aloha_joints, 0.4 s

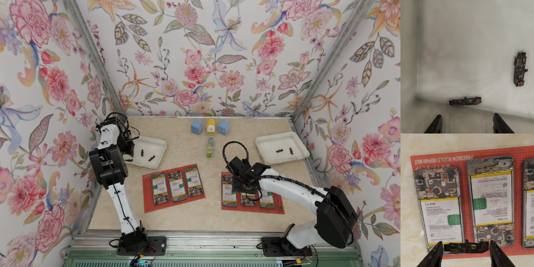R joints 44 87 58 -52 12 50, 230 -131 85, 25 -3 -97, -13 -99 0, 46. L joints 21 134 114 -70 0 20, 426 465 48, 2 0 -100, 2 -100 0, 55. Camera -113 67 913, 63 -1 -78, 0 -100 1
[0.361, 2.335, 1.995, -1.224, 0.003, 0.341, 0.60, 0.764, 1.514, 1.012, -0.911, 0.202, 0.872, 0.50]

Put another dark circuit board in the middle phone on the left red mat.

[0.359, 2.328, 1.991, -1.222, 0.004, 0.340, 0.59, 0.910, 1.541, 0.944, -0.839, 0.234, 0.992, 0.44]
